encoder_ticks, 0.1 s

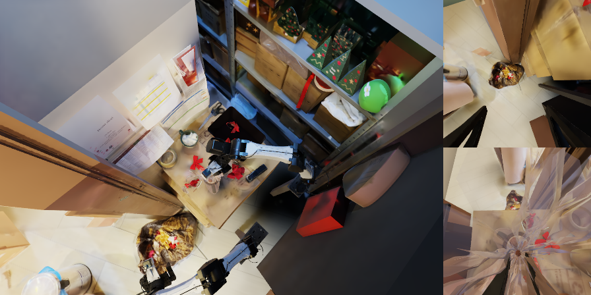R joints 35 119 113 -58 -30 -45, 361 123 187, 3 64 -77, 100 -6 -1, 23. L joints 68 129 119 -81 30 91, 238 600 120, 46 -20 -87, -39 -92 1, 95. Camera 189 235 1351, 19 -20 -96, -72 -69 0
2442,3406,3337,1393,1704,1538,23,2825,3512,3398,1125,2388,3084,95

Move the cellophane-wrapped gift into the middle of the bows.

2442,3405,3334,1390,1705,1542,0,2825,3512,3398,1125,2388,3084,95
